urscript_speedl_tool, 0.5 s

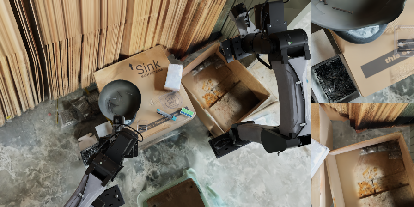R 255 727 389, -21 86 45, 91 1 42, 92. L -126 915 99, -1 90 44, 100 2 -1, 84. Camera 1243, 0 97 25, 100 0 0

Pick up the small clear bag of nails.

speedl(in_tool([0.000, 0.000, 0.000, 0.00, 0.00, 0.00]), a=5) # right
rq_move(0) # right
speedl(in_tool([-0.019, 0.075, 0.048, -0.06, 0.01, 0.09]), a=5) # left
rq_move(52) # left
